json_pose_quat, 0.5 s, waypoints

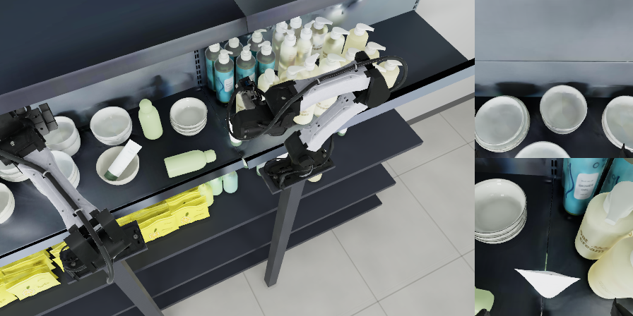R 142 -185 183, 77 6 -63, 8 -100 0, 79. L 277 352 309, 84 -2 -54, -2 -100 2, 92. Camera -516 156 1116, 48 -23 -84, -43 -90 0
{"right": {"position": [0.142, -0.185, 0.183], "rotation": [0.016, -0.903, -0.038, -0.427], "gripper": 0.079}, "left": {"position": [0.277, 0.352, 0.309], "rotation": [0.011, 0.879, -0.003, 0.477], "gripper": 0.092}}

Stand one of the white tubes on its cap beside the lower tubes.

{"right": {"position": [0.174, -0.177, 0.118], "rotation": [0.022, -0.833, -0.029, -0.552], "gripper": 0.080}}
